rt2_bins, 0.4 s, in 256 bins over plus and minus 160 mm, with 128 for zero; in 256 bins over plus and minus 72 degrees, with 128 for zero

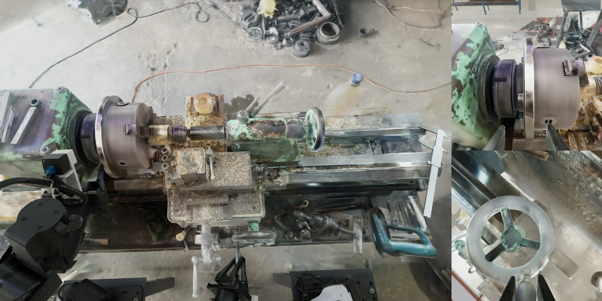R 84 -52 969, 85 -37 -39, 2 75 -66, 17. L 268 256 1227, 93 1 -38, 0 -100 -1, 35. Camera 70 -24 1766, 39 -1 -92, -4 -100 -1

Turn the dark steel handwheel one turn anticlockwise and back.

0 128 128 128 128 128 128 249 128 128 128 128 128 128 156
